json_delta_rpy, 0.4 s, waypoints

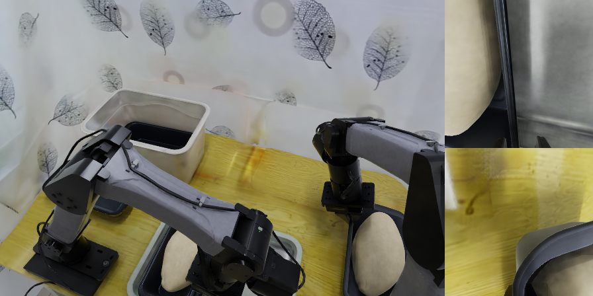R 269 -258 98, -1 -37 -93, -1 -93 37, 7. L 20 -1 75, 0 30 -96, 0 -96 -30, 23. Camera -179 -108 692, 66 25 -70, 35 -94 0

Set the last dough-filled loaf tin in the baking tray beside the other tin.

{"right": {"position": {"x": 4.8, "y": 26.5, "z": 4.5}, "rotation": {"roll": -0.1, "pitch": 0.0, "yaw": 0.3}, "grip": 0.00}, "left": {"position": {"x": 19.5, "y": 57.3, "z": 48.6}, "rotation": {"roll": -1.0, "pitch": 5.1, "yaw": -16.2}, "grip": 0.31}}
